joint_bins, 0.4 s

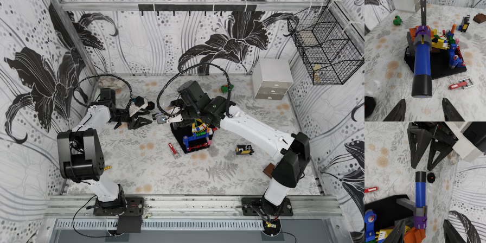R joints 50 102 96 -38 -3 -65, 311 80 250, 42 58 -70, 75 22 63, 50. L joints 6 97 65 -42 60 71, 347 198 159, 23 -83 -50, -96 -27 0, 44. Camera -125 39 903, 52 1 -86, 0 -100 -1

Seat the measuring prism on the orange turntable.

128 128 128 128 128 128 140 128 128 128 128 128 128 126
